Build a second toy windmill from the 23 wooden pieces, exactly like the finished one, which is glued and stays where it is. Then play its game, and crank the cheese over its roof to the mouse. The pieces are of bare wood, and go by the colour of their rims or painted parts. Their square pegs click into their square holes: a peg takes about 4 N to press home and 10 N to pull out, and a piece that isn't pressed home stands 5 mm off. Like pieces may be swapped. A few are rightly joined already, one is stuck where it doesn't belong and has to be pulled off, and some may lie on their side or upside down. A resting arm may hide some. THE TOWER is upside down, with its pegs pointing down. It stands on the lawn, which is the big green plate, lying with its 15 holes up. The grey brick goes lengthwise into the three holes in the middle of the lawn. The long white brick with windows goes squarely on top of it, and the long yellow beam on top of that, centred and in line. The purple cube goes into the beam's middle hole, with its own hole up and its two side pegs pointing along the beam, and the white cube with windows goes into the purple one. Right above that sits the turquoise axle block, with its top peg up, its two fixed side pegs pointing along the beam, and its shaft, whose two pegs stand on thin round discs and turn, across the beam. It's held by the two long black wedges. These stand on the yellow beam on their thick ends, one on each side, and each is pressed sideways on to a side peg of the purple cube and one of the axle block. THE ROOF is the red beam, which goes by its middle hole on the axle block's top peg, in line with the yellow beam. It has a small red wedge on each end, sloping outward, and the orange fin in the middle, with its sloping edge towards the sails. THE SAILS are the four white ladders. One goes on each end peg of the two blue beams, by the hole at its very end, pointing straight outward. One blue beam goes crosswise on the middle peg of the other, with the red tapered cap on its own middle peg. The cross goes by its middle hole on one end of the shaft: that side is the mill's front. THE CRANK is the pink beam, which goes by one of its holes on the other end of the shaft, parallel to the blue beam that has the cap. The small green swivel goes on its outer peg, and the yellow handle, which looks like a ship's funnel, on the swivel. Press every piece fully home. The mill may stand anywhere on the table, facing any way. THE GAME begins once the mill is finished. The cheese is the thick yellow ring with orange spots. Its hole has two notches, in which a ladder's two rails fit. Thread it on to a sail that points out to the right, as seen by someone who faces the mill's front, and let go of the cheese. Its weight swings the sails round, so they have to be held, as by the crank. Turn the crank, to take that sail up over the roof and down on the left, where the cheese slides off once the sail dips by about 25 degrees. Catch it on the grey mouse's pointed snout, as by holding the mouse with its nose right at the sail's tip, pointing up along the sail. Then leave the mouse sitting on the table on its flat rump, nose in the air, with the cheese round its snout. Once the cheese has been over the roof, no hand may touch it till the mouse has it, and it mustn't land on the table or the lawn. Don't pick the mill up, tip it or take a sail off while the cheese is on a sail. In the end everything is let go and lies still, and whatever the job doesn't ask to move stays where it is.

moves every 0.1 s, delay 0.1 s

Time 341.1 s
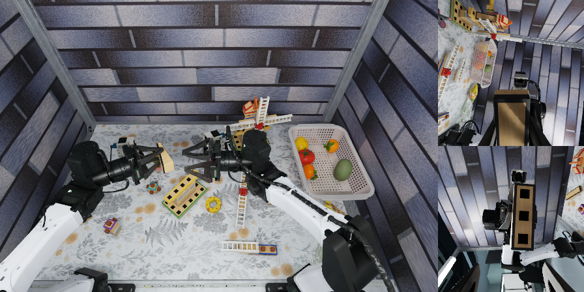C551 R478635345400498500498600490065 L462640356585513552504402517031

L501482496509502498490
L501482496509502498490
L501482496509502498490
L501482496509502498490
L501484496508502499490
L501487496506502499490
L501490496505502499490
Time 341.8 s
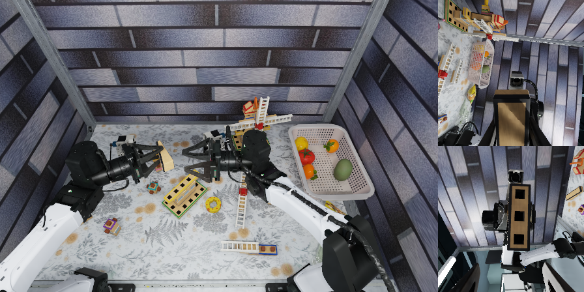C551 R478635345400498500498600490065 L462638356585510552503401513031

L501491496504502500490
L501492496504501500490
L500493496503501500490
L500493496503501500490
L500493496503501500490
L500493496503501500490
L500493496503501500490
L500493496503501500490
L500493496503501500490
L500493496503501500490
L500493497503501500490
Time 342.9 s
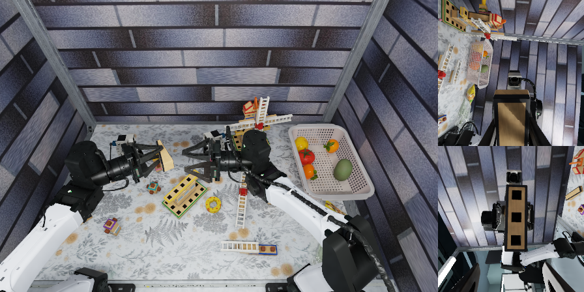C551 R478635345400498500498600490065 L462637356585509552503401512031

L500494497
L500495498
L501495498
L501495498
L501495498
L500495498
L500495498
L500495498
L500495498
L500495498
L500495498
L500495498
L500495498
L500496499
L500497500
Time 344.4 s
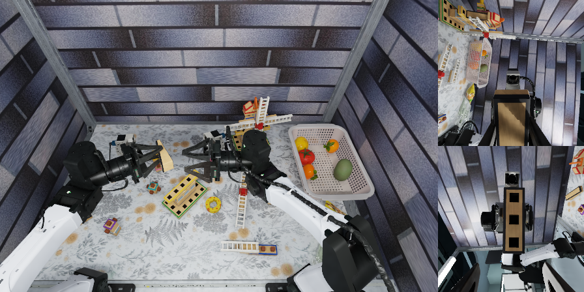C551 R478635345400498500498600490065 L462636355586508551503401511031

L500498500
L500498500
R490500500 L500498500
R482501499 L500498500
R477501500 L500498500
R483500505500501499500 L500498500
R486496508 L500498500
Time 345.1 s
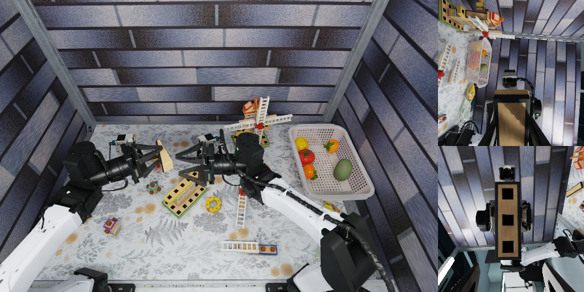C551 R472637343400499498499599488065 L462636355586508551503401510031

R488494507502502500500 L500498500
R487496505 L501498500
R487499505 L501498500
R488500506 L500498501
R488499506 L499498501
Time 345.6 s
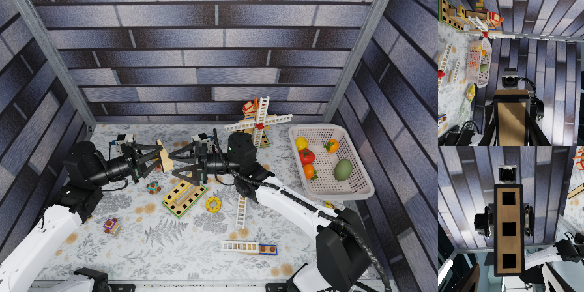C551 R468636343400499499499599489065 L462636355586508551503401510031

R488498505 L499498501
R490497505 L500498501
R494497505 L500498500
R496497506 L500498500
R497498506 L500498500
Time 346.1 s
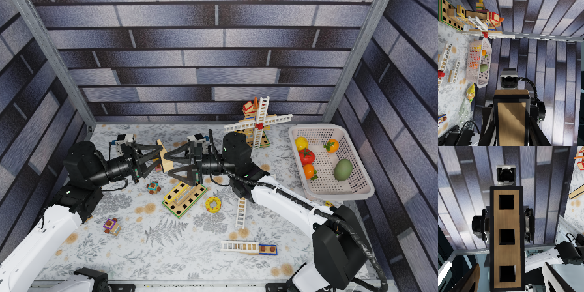C551 R466636343400499499499599489065 L462636355586508551503401510031

R497498505 L500498500
R497498505 L500498500
R497498505 L500498500
R497498505 L500498500
R497498505 L500498500
R497498505
R498498504
R499499502
hold
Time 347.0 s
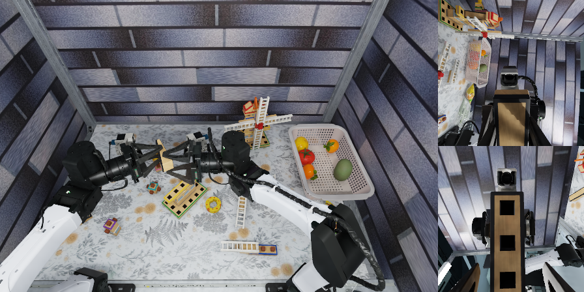C551 R465636344400499500499599490065 L462636355586507551503400510031

hold
R500500501501500500460
R500500501501500500460
R500500501500500500460
R500502500499499499470
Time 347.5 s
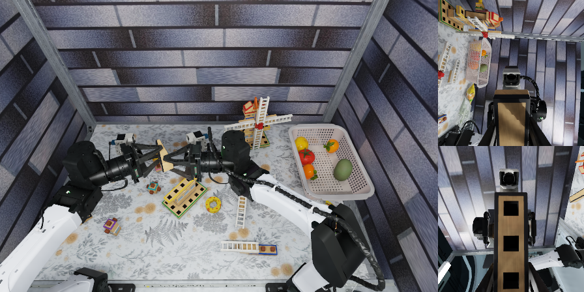C551 R465635344400499500499600491031 L462636355586508551503401510031

R500502501499500499470
R500502501499500499470
R500502501
R500502500
R500502500
R500502500
R500503500
R500503500
R500503500
R500503501
R500503500
R500503500
R500502501
R500503500
R500503500
R500503500 L500501501500500500528
R500503500 L500501501500500500528
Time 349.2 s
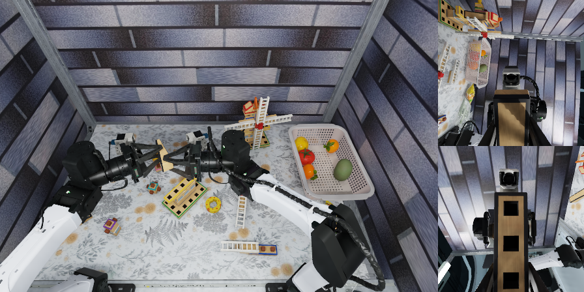C551 R465635345400499500499600491031 L462636355586507551503400509033

R500503500 L500501501500500500524
L501502500
L501502500
L500502500
L499502501
L500502501
L500502500
L500502500
L500502501
L500502500
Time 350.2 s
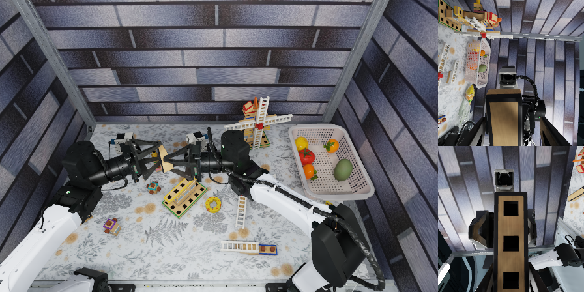C551 R465636345400500500500599490031 L462635355586507551503400509057

L500502501
L500502501
L500502501
L500502500
L500502500
L500502500
L500502500
R501501500501499499490 L494502497
R501501500501499498490 L489501493
R501501500504498495490 L475501485
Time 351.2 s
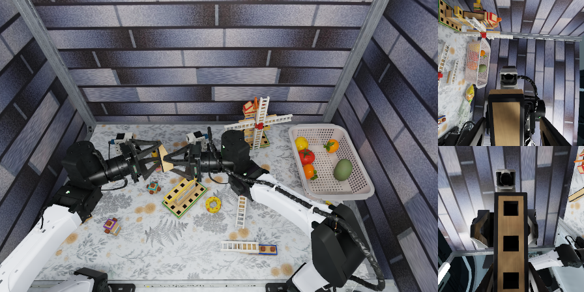C551 R465636345400500500500600491031 L461634355585506552502400508057

R502501501505497492490 L466503477
R503500501507496488490 L468511477498502507500
R503500500509495486490 L477519479498505513500
R504502498510494484490 L485528484496507518500
R506506497510494483490 L486529487497507520500
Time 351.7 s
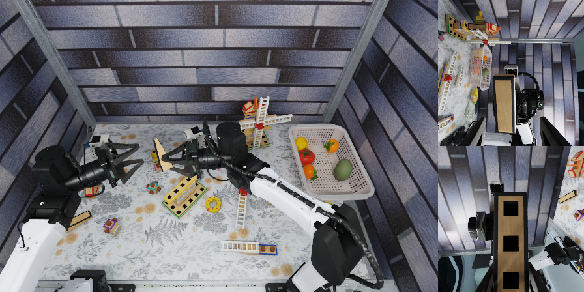C551 R464634345401511497511599501031 L448633349584511554510401504058

R506512495509494481490 L484531487498506522500
R506517494509493480490 L483535486498506523500
R504528491512493476490 L480539484499506525500
R504538489514492472490 L477541482499507527500
R500561479519490466490 L470547479500507532500
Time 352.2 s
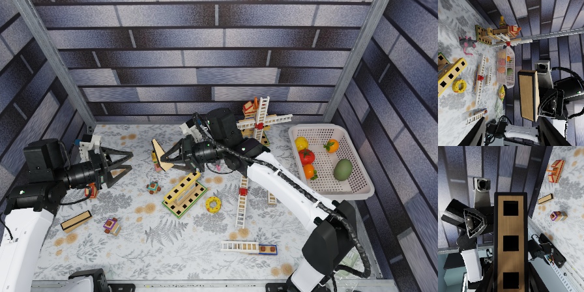C551 R464639345406534495533593518031 L439640347579532553538407500058

R497579472522488460490 L464551477501507537500
R497592469523488459490 L454559473502508545500
R498594473524489460490 L447564470502509551500
R500593478525490463490 L446563470502510555500
R501593480524492464490 L447561470502510556500
